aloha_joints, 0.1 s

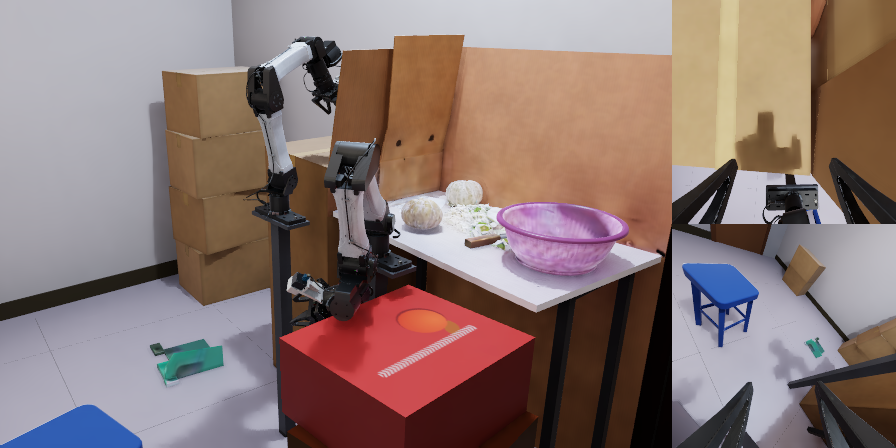R joints -148 132 26 15 63 57, -240 -203 -78, -48 76 -45, 58 65 49, 66. L joints 13 76 98 -85 7 11, 270 273 314, 47 -2 -88, 1 -100 2, 95. Camera -991 -1301 598, 59 74 -32, 78 -62 0
[0.224, 1.330, 1.712, -1.477, 0.123, 0.185, 1.00, -2.582, 2.299, 0.460, 0.265, 1.105, 0.995, 0.70]

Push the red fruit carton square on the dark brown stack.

[0.224, 1.330, 1.712, -1.477, 0.123, 0.185, 1.00, -2.525, 2.328, 0.526, 0.246, 1.138, 1.084, 0.70]
